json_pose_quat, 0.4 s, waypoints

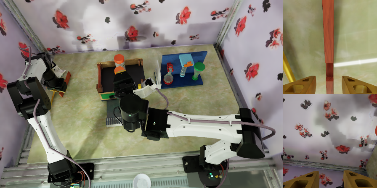R 249 29 374, 99 14 1, 3 -16 -99, 24. L 433 419 38, 2 1 -100, -17 -98 -1, 27. Camera -117 -19 841, 52 -2 -85, -7 -100 -2
{"right": {"position": [0.249, 0.029, 0.374], "rotation": [0.496, -0.569, 0.415, -0.507], "gripper": 0.024}, "left": {"position": [0.433, 0.419, 0.038], "rotation": [0.004, -0.996, 0.088, -0.008], "gripper": 0.027}}

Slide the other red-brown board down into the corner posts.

{"right": {"position": [0.249, 0.028, 0.375], "rotation": [0.499, -0.568, 0.416, -0.506]}, "left": {"position": [0.430, 0.417, 0.022], "rotation": [0.002, -0.997, 0.082, 0.001], "gripper": 0.028}}
